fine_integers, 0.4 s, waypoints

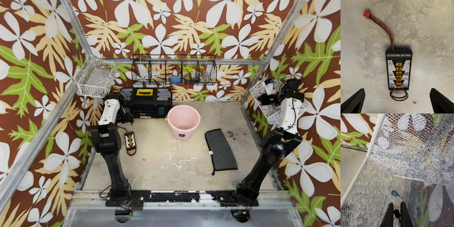R 516 -509 267, 71 12 -69, 20 -98 3, 7. L 402 365 126, -2 -1 -100, 30 -95 0, 89. Camera -117 66 894, 63 0 -78, 0 -100 0
51646,-50914,26742,-28276,-2949,-12069,703,40227,36534,12621,31009,4808,-350,8869

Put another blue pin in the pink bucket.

51779,-50650,29225,-27915,-2880,-12812,212,40220,36533,12608,31011,4815,-380,8826
